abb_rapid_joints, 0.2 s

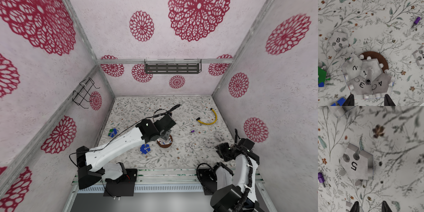R joints -46 44 27 -59 -24 32, 146 -355 71, 45 12 -88, -85 -26 -47, 27. L joints -59 84 81 -59 -14 -25, 217 25 228, 46 -26 -85, -50 -87 0, 35. Camera -56 59 799, 64 0 -77, 0 -100 0
T_ROB_R: MoveAbsJ [-45.5,43.9,27.4,-59.0,-24.0,31.9], vmax, fine, tool0;
T_ROB_R: g_MoveTo 26.7;
T_ROB_L: MoveAbsJ [-58.5,83.9,81.5,-59.0,-14.0,-25.2], vmax, fine, tool0;
T_ROB_L: g_MoveTo 35.4;

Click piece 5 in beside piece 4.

T_ROB_R: MoveAbsJ [-44.8,44.2,27.4,-56.8,-23.9,32.0], vmax, fine, tool0;
T_ROB_R: g_MoveTo 25.5;
T_ROB_L: g_MoveTo 35.9;
